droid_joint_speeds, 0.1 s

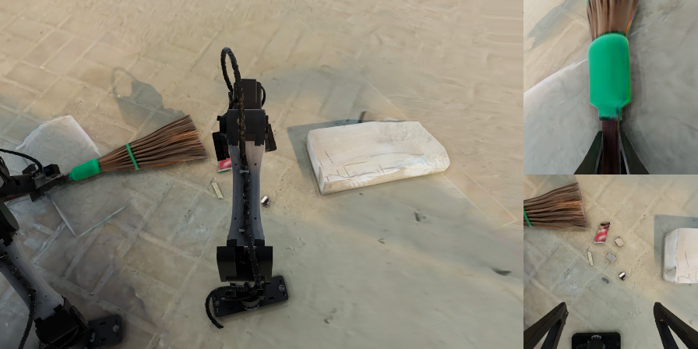R joints -13 78 99 -84 -5 -12, 279 -271 308, 46 -2 -89, -1 -100 1, 93. L joints 22 135 97 -40 48 106, 489 281 26, 41 -64 -65, -90 -17 -40, 18. Camera -259 -182 1061, 51 -13 -85, -24 -97 1

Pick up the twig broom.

[0.00, 0.00, 0.00, 0.00, 0.00, 0.00, 0.00, -0.02, 0.02, 0.04, 0.00, -0.01, -0.02, 1.00]
